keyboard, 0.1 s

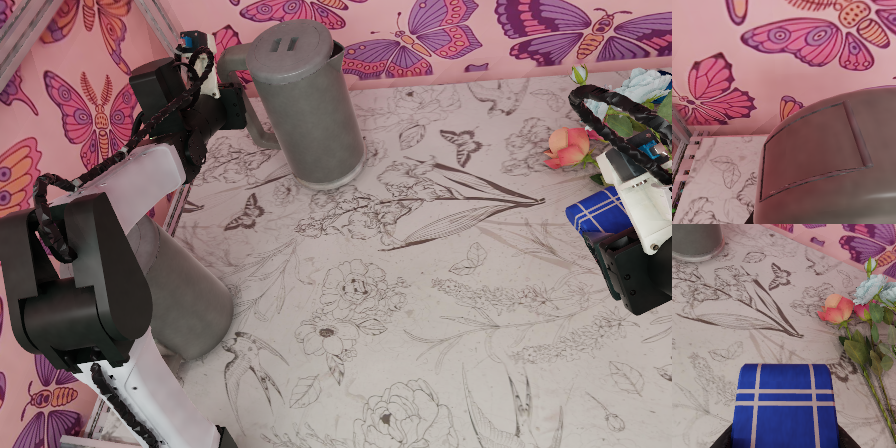R 174 476 262, -22 61 76, 93 -9 35, 52. L -297 516 626, 17 39 90, 98 0 -18, 19. Camera 700, -20 82 54, 97 23 0

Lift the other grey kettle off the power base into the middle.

R> x41 L> d1 r12 w1 i2 l1 x19
